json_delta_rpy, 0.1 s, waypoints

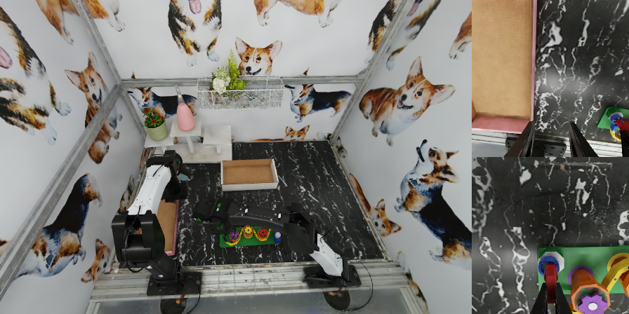R 187 118 71, 20 0 -98, 2 -100 0, 7. L 281 302 153, 0 0 -100, 17 -99 0, 33. Camera -121 78 895, 65 -3 -76, -4 -100 0

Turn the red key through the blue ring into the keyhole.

{"right": {"position": {"x": -2.6, "y": -5.1, "z": -17.1}, "rotation": {"roll": -1.4, "pitch": 1.2, "yaw": 0.2}, "grip": 0.00}, "left": {"position": {"x": 0.5, "y": 0.5, "z": -0.6}, "rotation": {"roll": 0.2, "pitch": 0.4, "yaw": -0.1}}}
